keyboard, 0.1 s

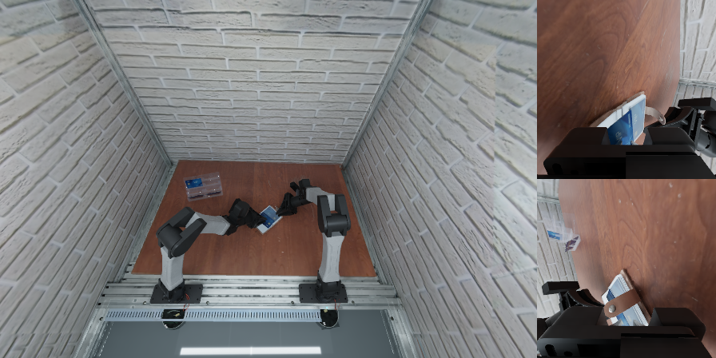R 78 898 480, -77 63 6, 63 77 -7, 19. L 2 904 447, 58 61 53, 46 -79 41, 13. Camera 935, 2 78 62, 100 -2 0

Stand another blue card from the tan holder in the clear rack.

L> a1 s1
